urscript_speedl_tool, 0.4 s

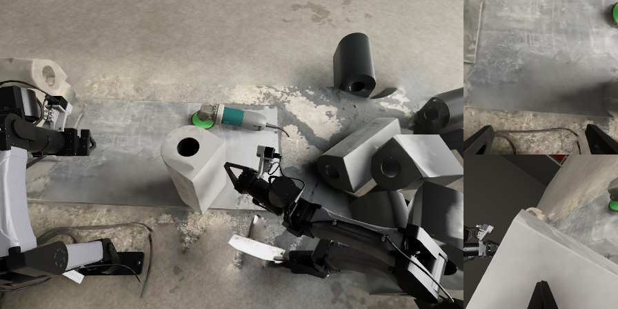R -1 637 333, -76 3 65, 35 86 37, 0. L -426 586 371, -1 89 46, 100 -1 3, 92. Camera 904, 1 86 51, 100 -1 0

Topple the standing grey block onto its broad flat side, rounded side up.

speedl(in_tool([0.004, 0.010, 0.057, -0.08, 0.02, -0.01]), a=5) # right
rq_move(255) # right
speedl(in_tool([0.000, 0.000, 0.000, 0.00, 0.00, 0.00]), a=5) # left
rq_move(0) # left
